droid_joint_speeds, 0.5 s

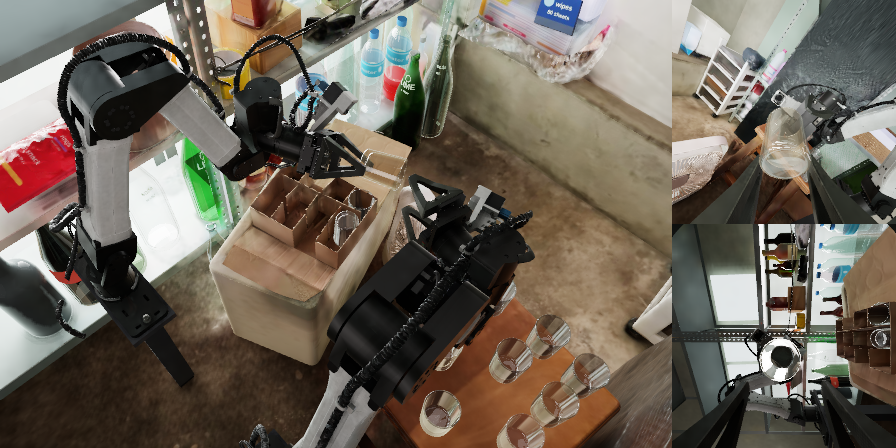R joints 3 115 50 64 -75 91, 399 -50 291, 22 98 0, -3 1 -100, 75. L joints -5 109 40 69 63 -39, 387 47 290, 38 -93 0, -72 -29 63, 45. Camera -32 -327 960, 39 40 -83, 72 -69 0

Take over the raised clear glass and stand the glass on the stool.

[0.01, 0.00, 0.01, 0.00, 0.01, 0.00, 0.20, 0.00, 0.00, 0.00, 0.02, 0.01, 0.00, 1.00]
